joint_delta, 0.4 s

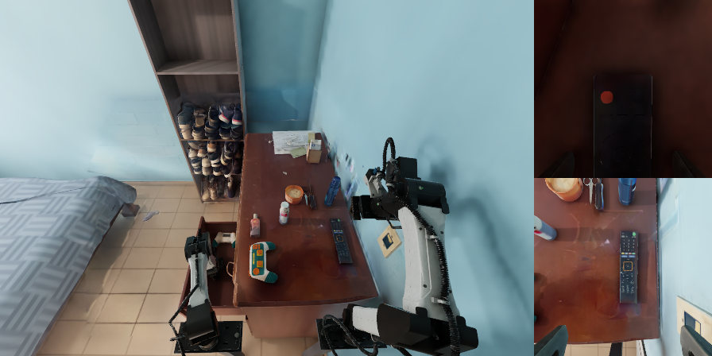R joints -14 77 98 -85 -7 -10, 270 -275 305, 45 1 -89, -3 -100 -2, 85. L joints 17 193 96 31 -2 -4, 384 353 -411, 38 15 -91, 36 -93 0, 74. Camera -96 43 839, 70 -1 -72, -2 -100 0

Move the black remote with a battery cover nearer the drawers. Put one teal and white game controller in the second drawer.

R554553431583560563489 L498379335564509507499
